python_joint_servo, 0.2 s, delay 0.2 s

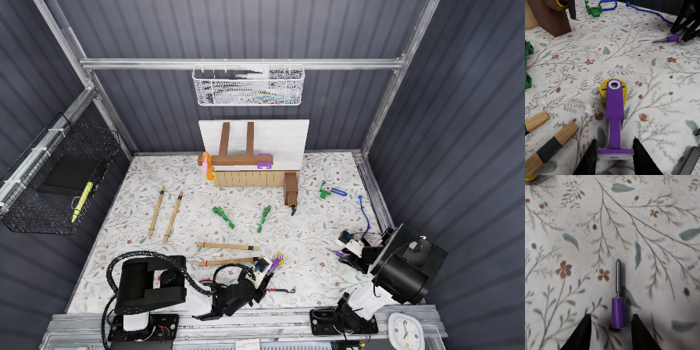R joints -43 92 38 -48 -39 -106, 204 -351 24, 31 57 -76, 86 -51 -2, 34. L joints -80 110 30 51 -31 -16, 151 -75 31, 63 -65 -43, -72 -69 -1, 29. Camera -131 -53 891, 64 -2 -77, -2 -100 0
right.servo_j([-0.758, 1.609, 0.660, -0.837, -0.674, -1.858])
right.gripper.move(0.034)
left.servo_j([-1.400, 1.928, 0.518, 0.881, -0.538, -0.276])
left.gripper.move(0.029)

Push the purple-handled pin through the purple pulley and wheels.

right.servo_j([-0.731, 1.625, 0.632, -0.742, -0.681, -1.817])
right.gripper.move(0.033)
left.gripper.move(0.027)
